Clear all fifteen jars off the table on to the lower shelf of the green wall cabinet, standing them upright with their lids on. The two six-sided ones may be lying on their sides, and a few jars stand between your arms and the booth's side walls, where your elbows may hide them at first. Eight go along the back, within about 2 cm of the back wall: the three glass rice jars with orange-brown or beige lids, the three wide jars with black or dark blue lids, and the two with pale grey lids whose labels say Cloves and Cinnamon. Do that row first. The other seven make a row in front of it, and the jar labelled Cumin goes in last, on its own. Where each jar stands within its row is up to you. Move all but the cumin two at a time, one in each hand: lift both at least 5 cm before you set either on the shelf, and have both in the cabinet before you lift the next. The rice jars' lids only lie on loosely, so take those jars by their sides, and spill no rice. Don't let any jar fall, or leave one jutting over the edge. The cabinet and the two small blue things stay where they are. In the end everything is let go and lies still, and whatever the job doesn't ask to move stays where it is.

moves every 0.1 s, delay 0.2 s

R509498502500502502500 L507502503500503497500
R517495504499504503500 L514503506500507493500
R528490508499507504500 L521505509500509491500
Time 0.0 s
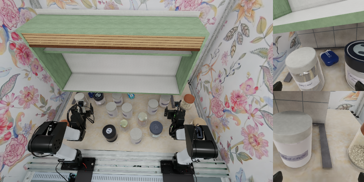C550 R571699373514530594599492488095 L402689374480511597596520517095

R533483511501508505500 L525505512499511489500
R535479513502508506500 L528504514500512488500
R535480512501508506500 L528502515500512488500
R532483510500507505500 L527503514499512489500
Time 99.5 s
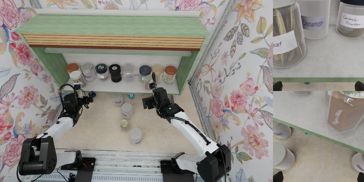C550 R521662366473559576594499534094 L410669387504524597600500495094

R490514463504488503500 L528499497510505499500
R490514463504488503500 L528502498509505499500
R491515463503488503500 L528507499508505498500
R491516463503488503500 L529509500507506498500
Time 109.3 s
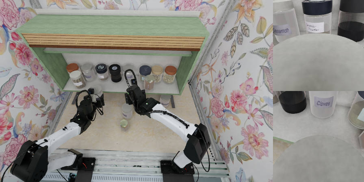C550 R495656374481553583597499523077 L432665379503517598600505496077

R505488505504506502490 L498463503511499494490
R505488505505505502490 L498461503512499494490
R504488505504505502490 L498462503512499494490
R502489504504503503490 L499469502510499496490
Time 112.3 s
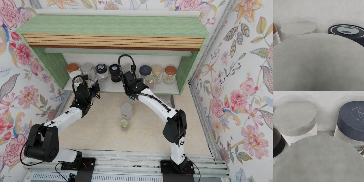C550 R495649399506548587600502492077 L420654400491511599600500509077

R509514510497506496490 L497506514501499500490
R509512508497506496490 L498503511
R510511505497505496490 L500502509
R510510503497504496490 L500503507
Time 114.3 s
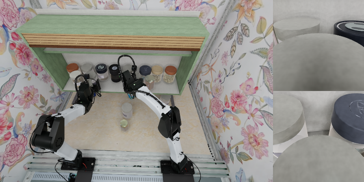C550 R497655404515550585599499483077 L419659407489509599599500511077

R500503499
R500503500
R500503500
R500502499
R500502499
R500503500
R500502500500499499518 L500501500499500501518
R500502500500499499518 L500501500499500501518
R500502500500499499516 L500501500499500500517
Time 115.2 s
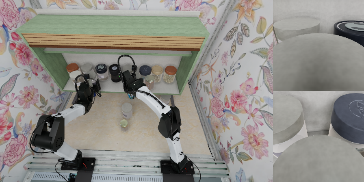C550 R497655404515550585599499483078 L419659407489509599599500511078

R499503499 L500506499497500500500
R498503499 L500509499496500500500
R498503499 L500509499496500501500
L500509499496499500500
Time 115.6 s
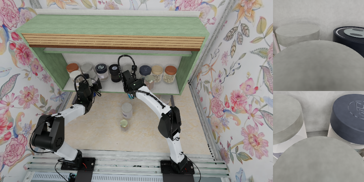C550 R498656404516550585598498483093 L419657407489506599599499511094

R498498499 L499509499496499500500
R499497499 L499507499497500500500
R499497499 L499504500
R499497499
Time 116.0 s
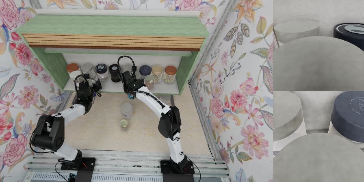C550 R498657404516550585599497483093 L419658407489508599599500511094

R499497499
R499497499
R499497499
R499497499
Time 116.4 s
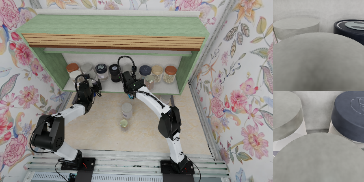C550 R497657404516550585599497483093 L419659407489510599599500511094

R499497499
R499497499
R500497499
R500497499
R500497499
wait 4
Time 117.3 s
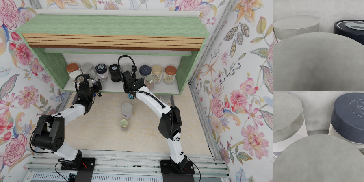C550 R497656404515550585599498483093 L419659407489510599599500511094

R499496491499501500500 L501497489
R499490482500502500500 L502494478499499500500
R498483472500500500500 L506491466499501500500
R495477465501498499500 L510490458498504500500
R504486462503496498500 L515500457495507500500
R514500464504495497500 L517512459491509500500
R526516474504496497500 L522526463487512500500
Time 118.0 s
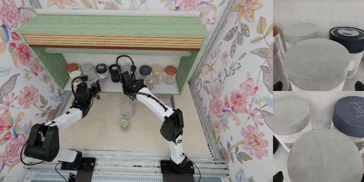C550 R495650397511549586599500487093 L420653398492507599600499509094

R526517485506496499500 L526535465485513501500
R525516495508496501500 L528539466485514501500
R525516499509496502500 L530540466485515501500
R527515503509497502500 L529538466486515502500
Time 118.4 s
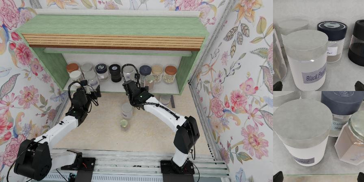C550 R503655384508548587600496492093 L426654386502512599600500498094

R526514503509497502500 L529537466487515502500
R525513503510496503500 L528536466487515502500
R525514503510496503500 L528537466487514503500
R525514503510496502500 L527537465488514503500
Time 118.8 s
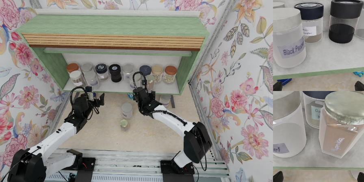C550 R514663382507544590600496494093 L434661376516522596599500483094

R525513503510496502500 L527537465488515504500
R525513502510495502500 L526537465488515504500
R525513502510495503500 L526536465488515505500
R524513503511495503500 L526536464488515506500
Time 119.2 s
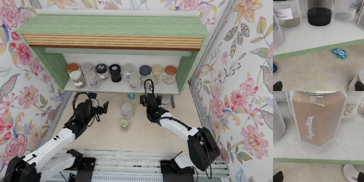C550 R525671381505538592600497496093 L443668366530530591595499469094

R523513504511494503500 L525536463488515506500
R524513504511494502500 L523536463489515507500
R525511504511494502500 L522537463489516507500
R524509504512493502500 L522536463489516508500
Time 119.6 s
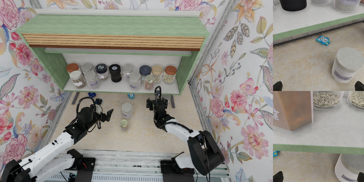C550 R536679379503533594600498498093 L452674356543538582589499454094

R524510504512493502500 L522536463490516508500
R522513504511493502500 L522534464491516509500
R519515503509493501500 L518533466492515508500
R513509502508493501500 L512528473493512508500
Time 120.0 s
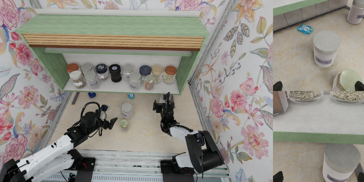C550 R548685379501526597600499499093 L460681346554546571580498440094

R510505502507495501500 L508525478494509507500
R508503502506496500500 L506521482495507506500
R508507501504497500500 L505521483496506506500
R508510500 L503521486496506506500
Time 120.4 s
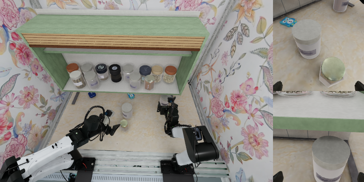C550 R554689379499521598600500501093 L465685339559551563574498432094

R507510500501499500500 L501521487496505506500
R506510500 L500520489496504506500
R506510499 L501519488496504506500
R507512499 L501519488497504506500
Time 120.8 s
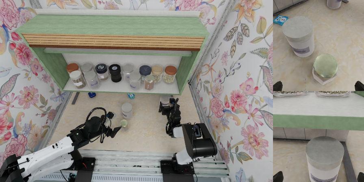C550 R557689379498517598600500502093 L467686336561553559570498428094

R507513499 L500518489497504505500
R504512499 L498517491497503505500
R501511499 L497516493497502505500
R499509499 L497515494498502505500
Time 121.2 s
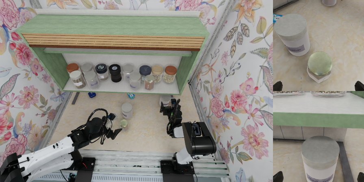C550 R559690379498517599600500502093 L468688334563554556568498426094

R500510499 L497515494498502504500
R500510499 L497514495498502504500
R500510499 L497514495498502504500
R500509499 L497511496498501504500
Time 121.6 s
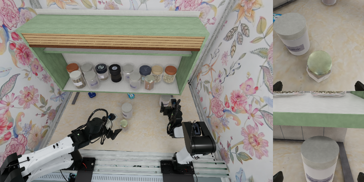C550 R559690379498516599600500502093 L468688333562555556567499426094

R501505499 L498508497499501503500
L499504498
L499503499
hold
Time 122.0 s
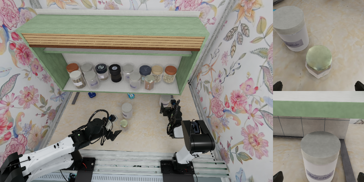C550 R559693379497518598600500503093 L468691332561557554566500425094

hold
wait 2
R500509507500501500500 L505506504500500499500
R499516513 L510513508501500498500
R499523520 L514520513
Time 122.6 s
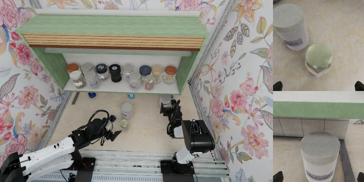C550 R559693379497518598600500503093 L468692332561558554566500425094

R499518526504501500500 L518518516503500496500
R498510530507501500500 L520513519504500495500
R498506530507501500500 L523504521506500492500
R498498523507501500500 L520496518507500492500
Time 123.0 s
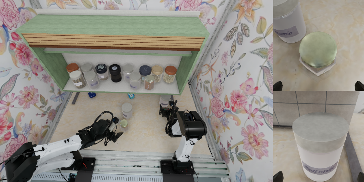C550 R559705383497524597600500503093 L469704334558564551566500425094

R499496521506501500500 L517495516506500493500
R499497519505501500500 L516494515506499493500
R499501519503501500500 L515497514505499494500
R499502517 L513497513504500495500
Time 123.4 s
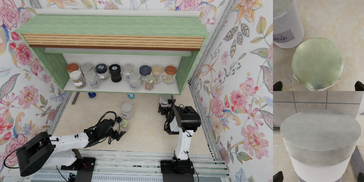C550 R559708390497520598600500503093 L474708337559562552566500425094

R499500513 L512492511504500495500
R499500511 L511491511504499495500
R499500511 L511491512504499495500
R499501512 L512492512503499496500
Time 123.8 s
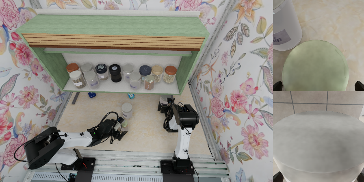C550 R559710394497519598600500503094 L476711339559562552566500425094

R499501513 L512492512503500496500
R499502512 L513490513504500495500
R499503508 L512488512504500495500
R499504505 L510487511504499495500
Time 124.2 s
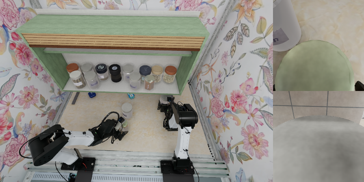C550 R559709397497517598600500503094 L476713339559562551566500425094

R499505503 L509485510504499495500
R499505503 L509485510504499495500
R500505503 L508486509503499496500
R500505503 L508487509503499496500
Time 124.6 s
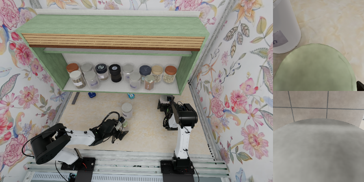C550 R559709398497516599600500503094 L477714340559562552566500425094

R500504503 L507489507503499496500
R500503501 L504494504502500497500
R501502501 L501498502
hold
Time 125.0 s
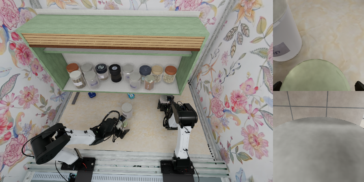C550 R559710398498517598600500502094 L479710342561558553566500425094

hold
hold
hold
R499499500501499500460 L499501500499500501460
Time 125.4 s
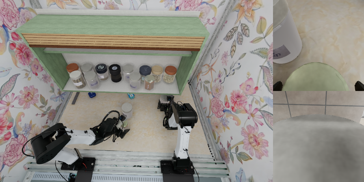C550 R560710399498518598600500502094 L480710342562557554566500425094

R500499500501500500460 L499501499499500501460
R500499500501500500460 L500501499499500500460
R499499500501499500460 L500501499499500500460
R499499500501499500460 L499501499499500501460
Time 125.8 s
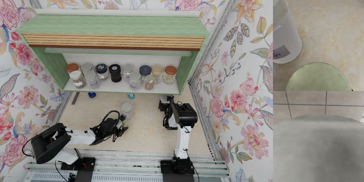C550 R560710399498518598600500502077 L480710342562557554566500425058

L499501499499500501460
R498496495 L497494500499497501490
R499492490 L494487501498494502490
R499489481 L489474506499491501490
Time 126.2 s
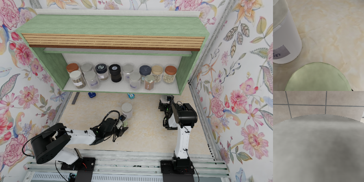C550 R560710399498518598600500502078 L480710342562557554566500425058

R499487473 L486462513501488500490
R499486477 L490461515503489498490
R498481477 L488458520504488497490
R496477475502499500490 L483459524503486498490
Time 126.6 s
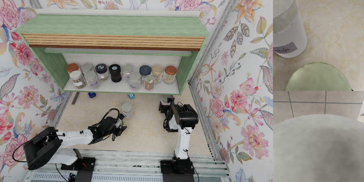C550 R560710393498520598600500502078 L477705342557562555570499429058

R496477479503498500490 L485468520503488499490
R495472480504498500490 L485463521504488498490
R494467480506498501490 L484461522504488498490
R493462474506498501490 L479455527505485497490
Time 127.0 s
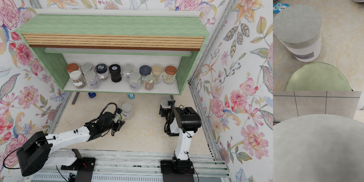C550 R559710386498524597600500502078 L474698347551562560576499435058

R491457474507498501490 L478449530506484497490
R491445481509498501490 L479449530507484497490
R492438485509498501490 L479452530506484497490
R493432491509498501490 L478454530505484498490
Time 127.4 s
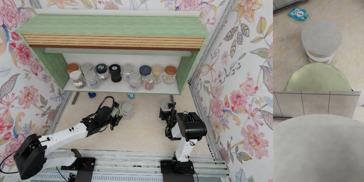C550 R557706376495528596600500505078 L468688354543562565584500446058

R494434494507499501490 L478456531505483498490
R493441497504499501490 L479457533505483498490
R493441501 L479461533504484499490
R493437502503499501490 L478463533504484499490
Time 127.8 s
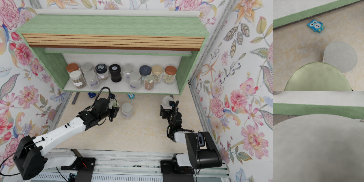C550 R555689373493522597600500507078 L463676362534561572591500458058

R494432502504499501490 L478462533504484500490
R494431505505499501490 L479461534505484499490
R494431508506499501490 L480461534505485499490
R496446506507500501490 L484470525505489499490
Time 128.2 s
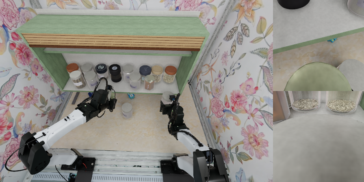C550 R553675374491524597600500509078 L459668372523561576596500471058

R498459502507500501490 L489479514505492500490
R499469499508500502490 L493487506504495500490
R500470498509500502490 L495488505504496499490
R500464500511500502490 L497486506505497499490
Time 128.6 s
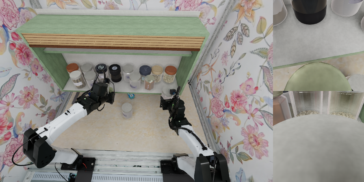C550 R551667376491526596600500510078 L456662378517560578598500479058

R499462500512500502490 L497484507506497499490
R499463501512500502490 L498485507506497499490
R499467501511500502490 L499487506505498498490
R499477502508500502490 L500490505504499498490
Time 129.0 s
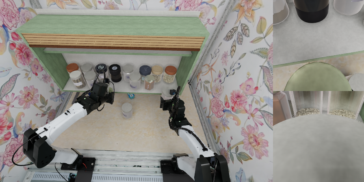C550 R552667375491527596600500510078 L455662378515561578598501480058

R499488502505500501490 L500493503503500498490
R500496501 L500495502
L500497501
L500498500
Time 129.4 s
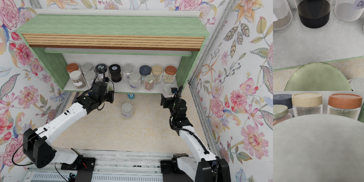C550 R551659376490519598600500510078 L454660379515559580598501482058

R500502500
R500502500
R500503500
R500503500
R500503500
R500503500
R500503500
R500503500
R499496510 L493492508500494500490
R497489521 L485485517500489500490
R495488534 L481485530500485500490
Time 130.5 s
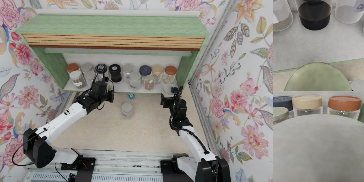C550 R551659376490518598600500510078 L454659380515558580598500482058

R495489540 L479497538499483502490
R496495541 L480513539495484503490
R497498538 L482520536494486504490
R498496529 L486517526494490503490
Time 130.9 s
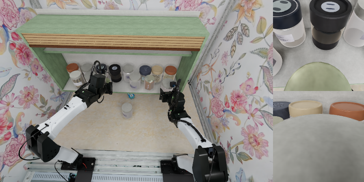C550 R550657386490519598600500510078 L450650390507553585600497494058

R499496523 L489515521496492503490
R499497519503499501490 L491515517497493502490
R499500519 L493517517497493502490
R499502517 L493518516496494502490
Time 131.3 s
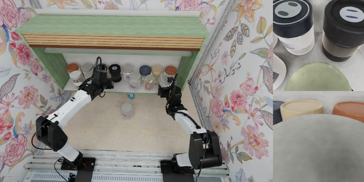C550 R549658395490520597600500510078 L447653399499555584600498503058

R500500514 L495516514497495502490
R501498510 L496514511498496502490
R501498508 L496515508498496502490
R501500508 L497516508498496502490
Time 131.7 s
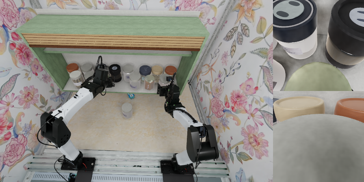C550 R548661400490520597600500510078 L446656403496556583600498507058

R501503508 L497518509498496502490
R501504508 L496518509498496502490
R501502506 L496516507498497502490
R502501504 L496514505498497502490
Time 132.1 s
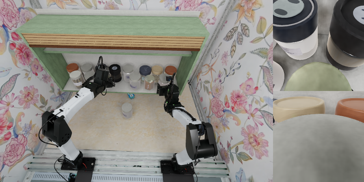C550 R548661401490519598600500510078 L446657404495556582600498508058

R502501503 L497513504498497502490
R502502503 L498513504498497503490
R502502503 L497514503498497503490
R502502503 L498514503498497503490
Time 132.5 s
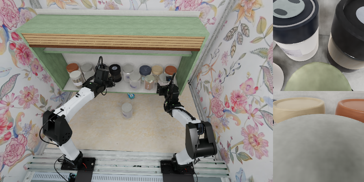C550 R548661402490518598600500510078 L446658405494556583600498508058

R502502502 L499513502498498502490
R501502502 L500510501
R501502501 L500505499
L500503499
